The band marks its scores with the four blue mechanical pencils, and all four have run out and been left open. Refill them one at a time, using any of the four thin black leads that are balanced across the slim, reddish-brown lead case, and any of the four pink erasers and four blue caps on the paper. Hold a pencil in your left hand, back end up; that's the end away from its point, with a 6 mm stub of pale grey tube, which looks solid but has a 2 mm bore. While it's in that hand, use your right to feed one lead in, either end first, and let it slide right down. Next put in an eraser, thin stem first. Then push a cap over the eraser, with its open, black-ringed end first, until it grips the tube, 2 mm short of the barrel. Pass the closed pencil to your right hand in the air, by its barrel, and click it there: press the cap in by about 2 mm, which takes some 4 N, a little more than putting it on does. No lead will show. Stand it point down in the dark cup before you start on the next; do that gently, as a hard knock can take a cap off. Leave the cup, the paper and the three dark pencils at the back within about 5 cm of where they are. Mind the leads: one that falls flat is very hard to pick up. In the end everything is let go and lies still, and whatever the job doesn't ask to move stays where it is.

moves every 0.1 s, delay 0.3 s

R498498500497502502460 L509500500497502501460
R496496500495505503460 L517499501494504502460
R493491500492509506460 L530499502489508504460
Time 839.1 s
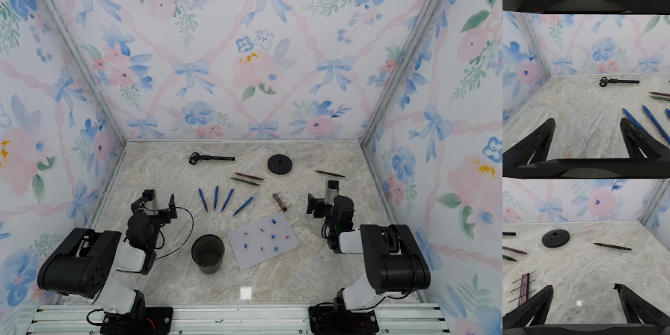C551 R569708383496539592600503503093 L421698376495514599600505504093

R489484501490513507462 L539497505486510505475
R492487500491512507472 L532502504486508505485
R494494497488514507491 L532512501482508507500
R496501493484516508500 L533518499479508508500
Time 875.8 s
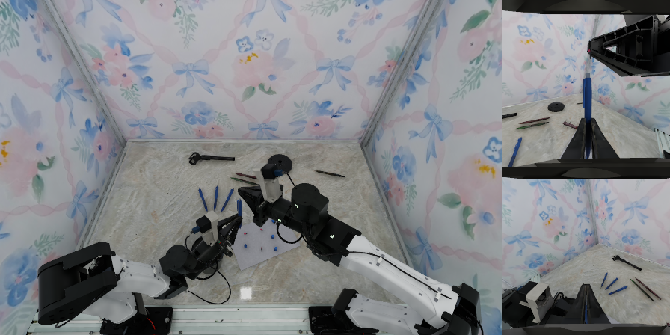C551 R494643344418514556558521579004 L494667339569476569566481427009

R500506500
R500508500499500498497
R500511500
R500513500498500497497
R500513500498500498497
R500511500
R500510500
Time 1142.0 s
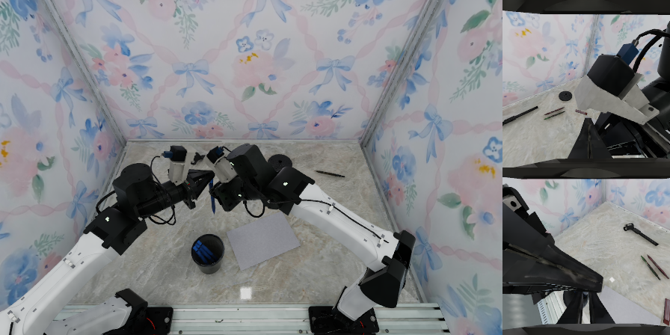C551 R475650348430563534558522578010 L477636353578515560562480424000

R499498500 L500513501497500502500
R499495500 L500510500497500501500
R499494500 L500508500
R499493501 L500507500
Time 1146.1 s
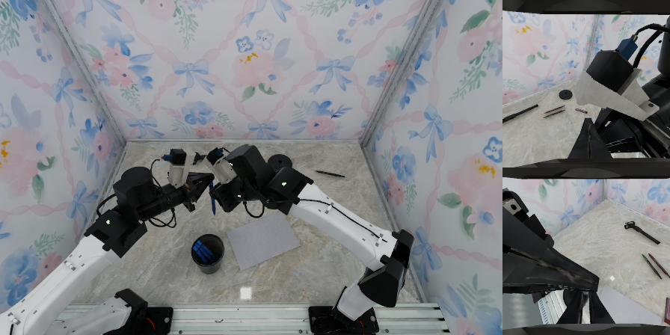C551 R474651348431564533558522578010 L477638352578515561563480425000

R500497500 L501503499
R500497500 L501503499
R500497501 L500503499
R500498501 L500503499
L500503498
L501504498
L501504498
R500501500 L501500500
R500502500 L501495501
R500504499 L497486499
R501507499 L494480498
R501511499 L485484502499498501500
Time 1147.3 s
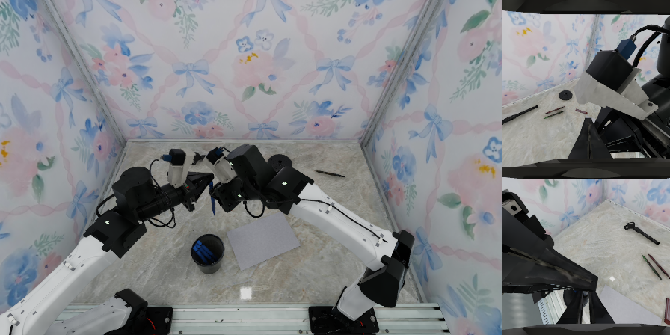C551 R474651348430563533558522579010 L477637352578514561562480425000

R502517499498500496491 L477490507499494501500
R500524493497499494491 L468494513500490501500
R500531486497497491491 L463489517503488500500
R501553480492496483491 L462465519512487496500
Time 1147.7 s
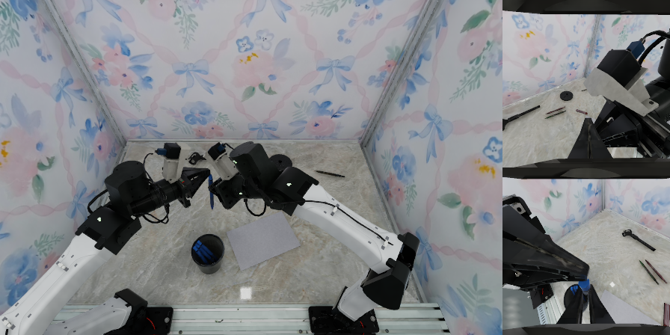C551 R474644349427556538557521579010 L473635353576519562565477427000

R501573483488497478491 L476450512519492494540
R502584489484498475491 L490445506521497494540
R505587493483499474491 L499443501522500494524
R505588493482499474491 L501442501523501494500
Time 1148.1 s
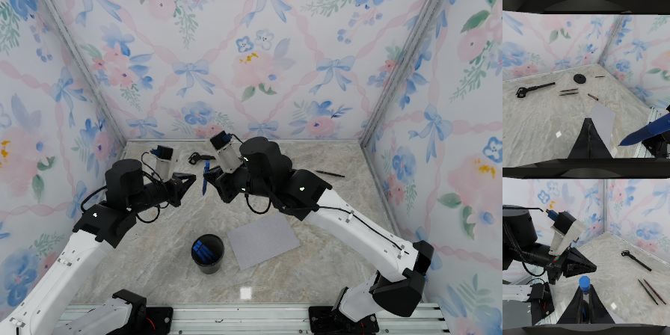C551 R472630346419539543553518583010 L460648360564535569577471443028

R505588492482499474491 L501442501523501493500
R505588492482499474491 L501441501523501493500
R505585492483499475491 L501443502523501494500
R507575492484499477491 L501449504520501494500
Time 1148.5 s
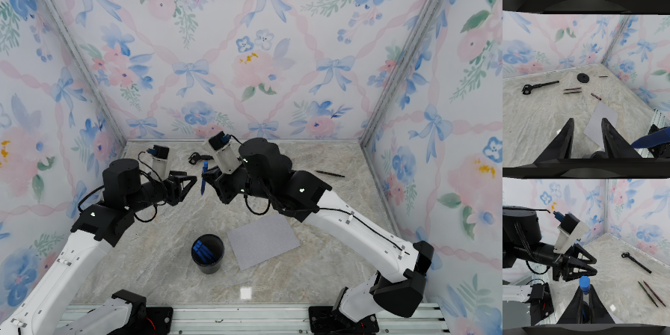C551 R472631346419540543553517583010 L460647359564535569577471443040

R507559480491497480491 L488458513517495496500
R507540468499495485491 L475471521513490497500
R505529460505493488491 L465480526510486498500
R506525461510492491491 L465486525508486498500
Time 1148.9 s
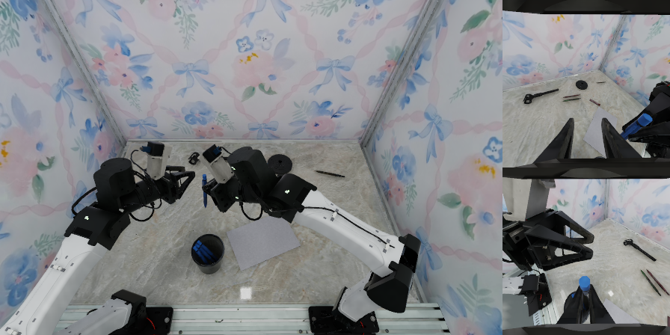C551 R471648346426555538555517582010 L460639359565525572576475440040

R506519467514492494491 L470488524507488499500
R506515476513494495491 L477490520506491499500
R505521483513494495491 L487492516505494499500
R505527488514494495491 L494491511505497499500
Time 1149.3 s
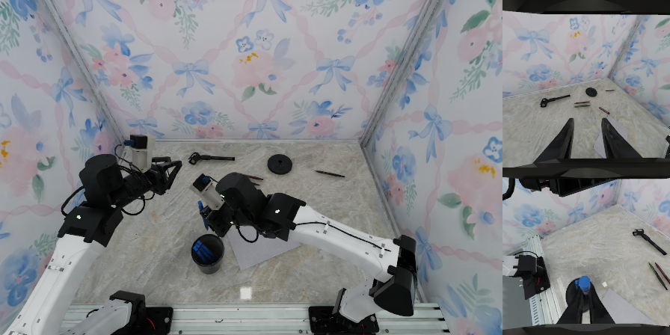C551 R469659333428560534547506588010 L448636365554522581584477451040

R507524492511495495491 L498490508505498499500
R506525496507497496491 L498490508505498499500
R504525501504499498491 L498490508505498499500
R505522501 L498490508505498499500
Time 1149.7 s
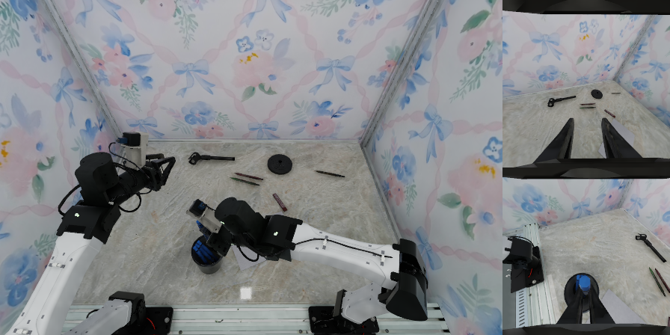C551 R469670327429560536539492592010 L445637367551522583586477454040

R505529500500501496491 L498491507505498499500
R503531500499501496491 L498492504504499500500
R503532500498501495491 L498495502
R504535499498501494491 L499498501
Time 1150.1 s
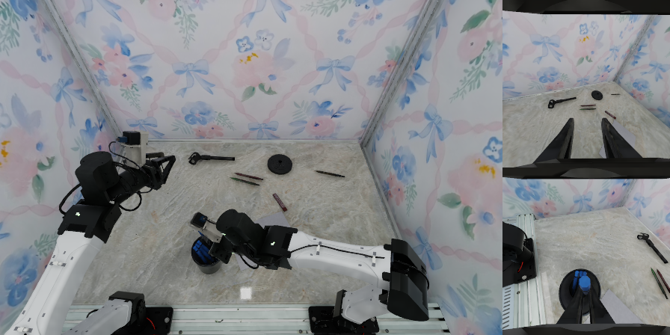C551 R468676327428558537538489592010 L445635368551520584586478454040

R504530499498501495491
R504528499498501496491
R504526498498500495491
R505523498498500495491
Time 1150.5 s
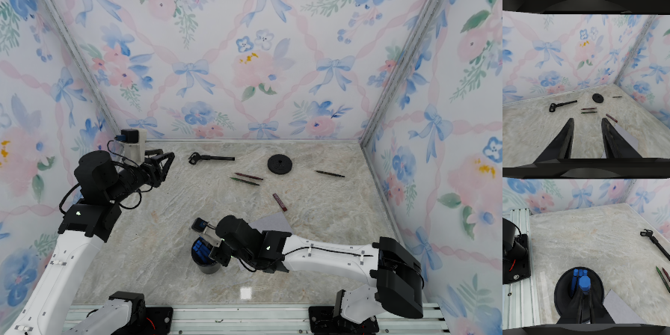C551 R468685328429559538539488591010 L445634369550517585586479454040

R505519498498500495491
R506518498498500495491
R506519498498501495491
R507520497497501494491
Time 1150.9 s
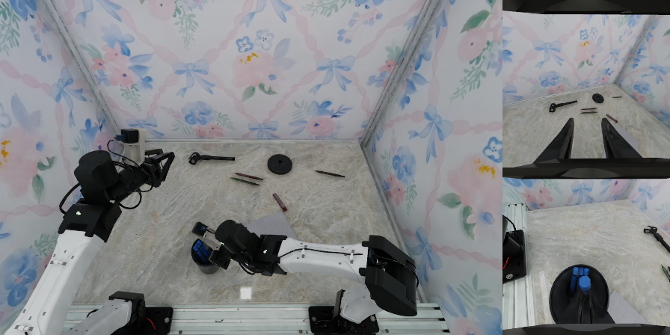C551 R467690328429560538539488591010 L445634369550517585586479454040

R508521497497501494491
R508518497497500494491
R508516497497500495491
R507513497497500495491
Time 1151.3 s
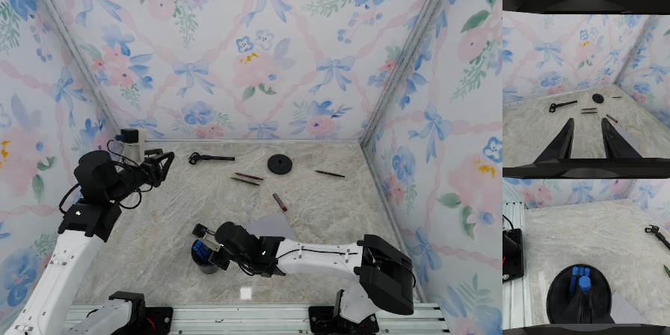C551 R467693328429560538539488591010 L445634369550517585586479454040

R507512497497500495491
R508512497497500494491
R508512497497500494491
R508512497497500494491
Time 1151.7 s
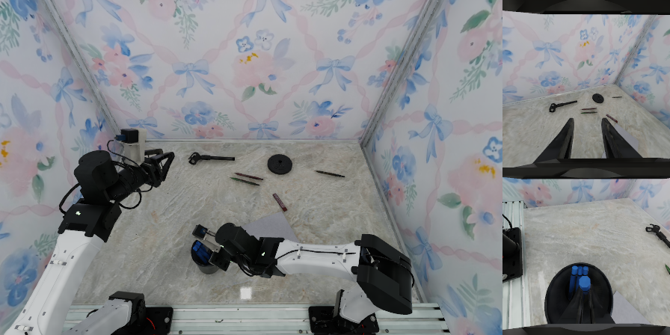C551 R467693328429559538539488591010 L445634369550517585586479454040

R507511497497500495491
R505508498498500496491
R503505499
R502502500
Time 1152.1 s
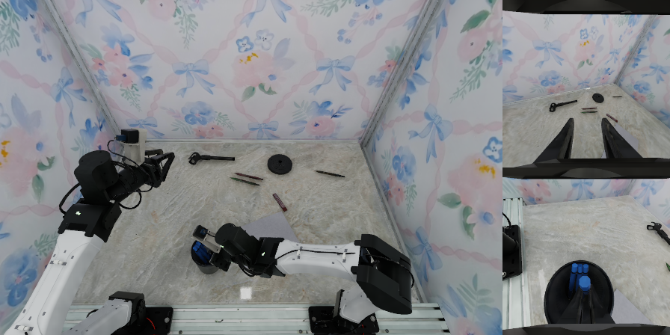C551 R468695328431562537539488591010 L445634369550518585586479454040

hold
hold
R499498501
R499498501
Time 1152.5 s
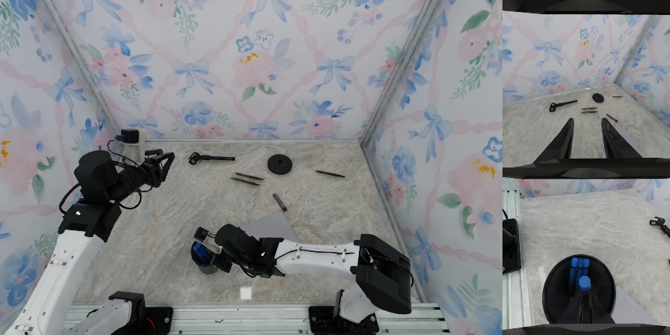C551 R469697327433565537538488592010 L445634369550518585586479454040

R499498501
R499498501
R499498501
R499498500
R499498500
R496501501499501498491
R494503503498501495491
R491505504497502492491
R491505503496502491491
R494505502496502491491
R498506501497502492491
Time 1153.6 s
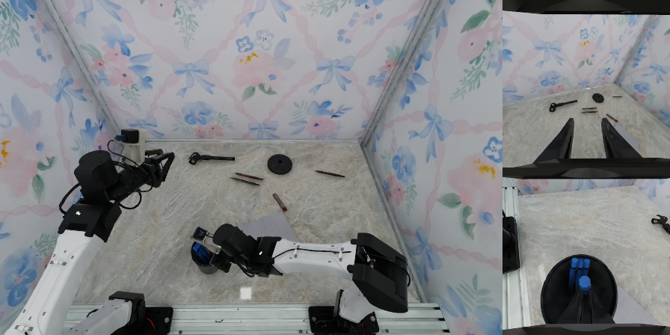C551 R467698328435567536538488592010 L445634369550518585586479454040

R500505499498501494491
R502503499499501496491
R501501499499501497514
R500499499500501498510
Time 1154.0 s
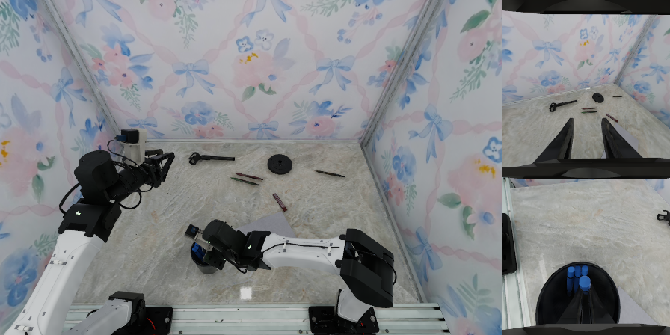C551 R465699329440573534538488592010 L445634369550518585586479454040

R499498500500501499508
hold
hold
hold
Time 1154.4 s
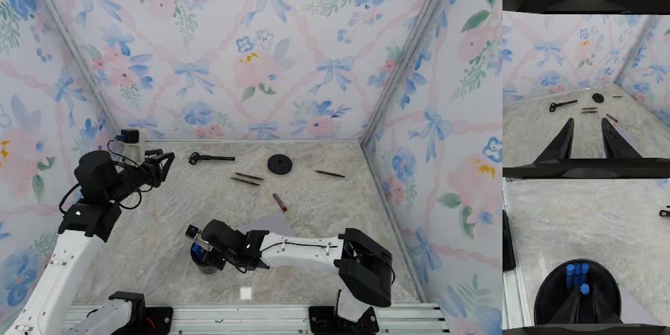C551 R466699329442574534538488592020 L445634369550518585586479454040

hold
hold
R502495499
R504490497
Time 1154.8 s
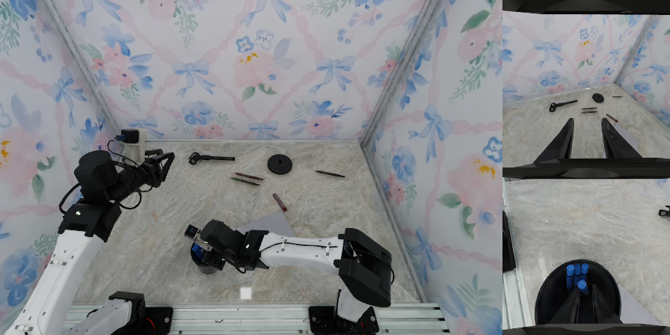C551 R466700329443575534538487592020 L445634369550518585586479454040

R510480494
R515469491
R521453488
R524444487501500503500
R527443485501500502520
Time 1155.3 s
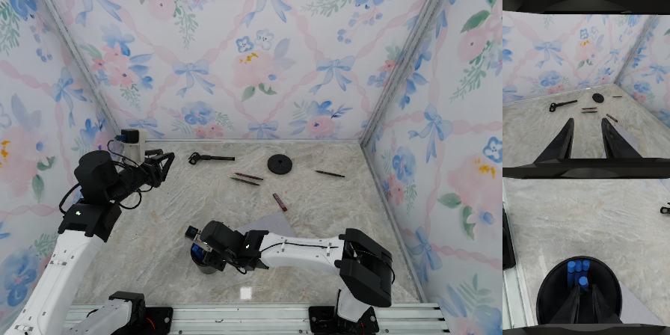C551 R469697327444576533538487592020 L445634369550518585586479454040

R531449484500500500520
R530460485499501498511
R528469487
R521483491
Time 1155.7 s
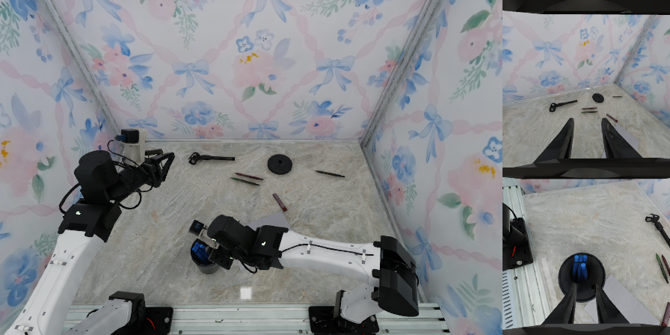C551 R473680323441573535538487592039 L445634369550518585586479454040

R515493495
R510499497
R506497499
R504495499
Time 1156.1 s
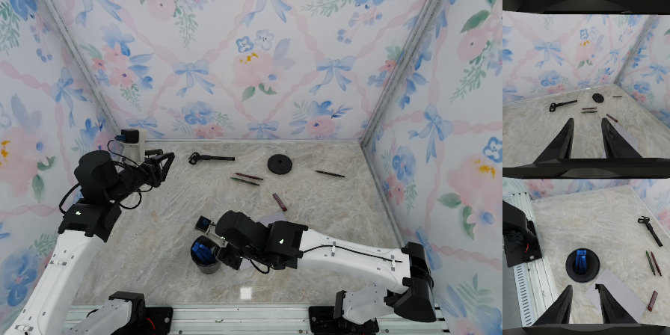C551 R479673320443575534539488591039 L445634369550518585586479454040

R503494499
R503494500
R502494500
R501497500
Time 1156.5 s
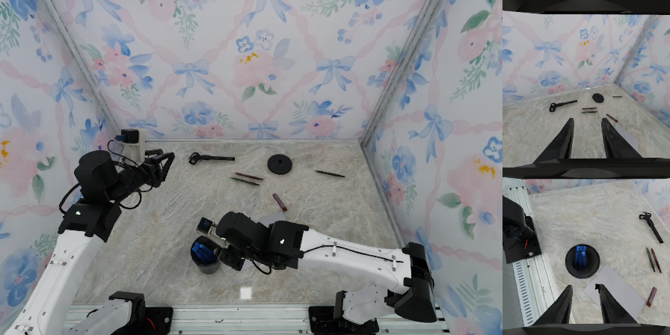C551 R480673320444576534539487591039 L445634369550518585586479454040

hold
hold
hold
hold
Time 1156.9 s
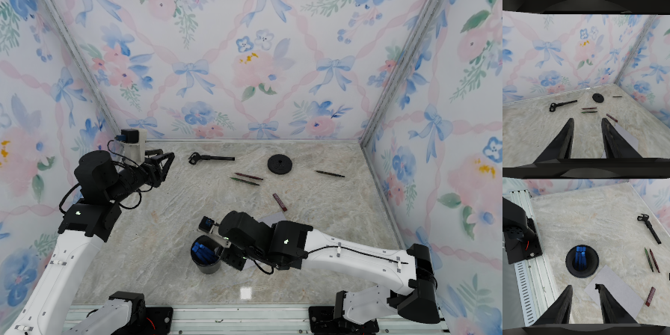C551 R480672320443574534539488591039 L445634369550518585586479454040

hold
hold
hold
hold
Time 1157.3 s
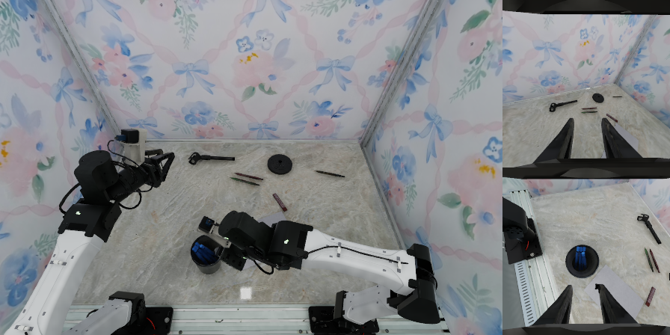C551 R480672320443574534539488591039 L445634369550518585586479454040

hold
hold
hold
hold
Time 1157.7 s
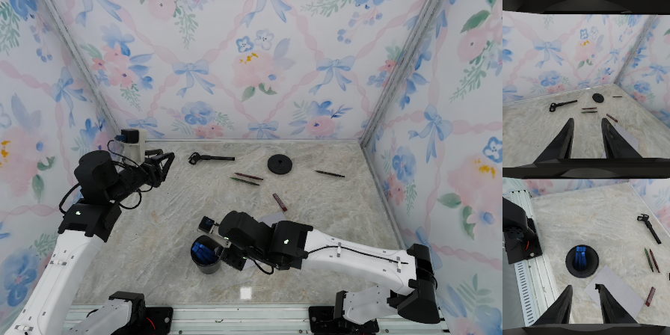C551 R480672320443574534539488591039 L445634369550518585586479454040

hold
hold
hold
hold
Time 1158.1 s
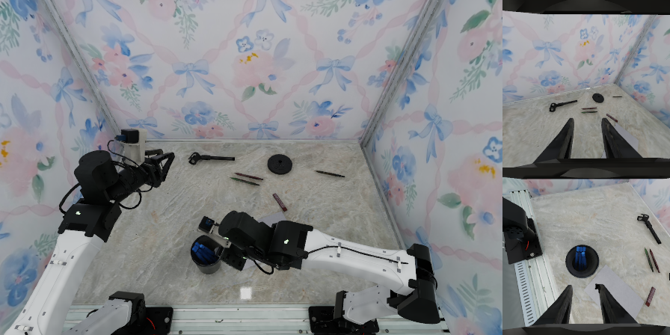C551 R480672320443574534539488591039 L445634369550518585586479454040

done
